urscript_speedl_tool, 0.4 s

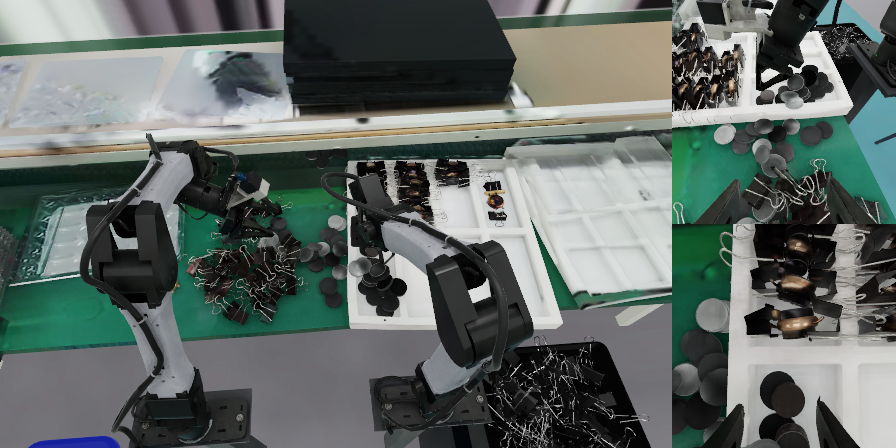R 68 791 504, -1 87 50, 100 2 0, 47. L -148 703 481, 87 49 -10, -11 -2 -99, 57. Camera 877, -1 83 56, 100 2 0

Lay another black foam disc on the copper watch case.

speedl(in_tool([-0.010, 0.000, 0.020, -0.01, -0.01, 0.01]), a=5) # right
rq_move(128) # right
speedl(in_tool([0.000, 0.000, 0.000, 0.00, 0.00, 0.00]), a=5) # left
rq_move(95) # left
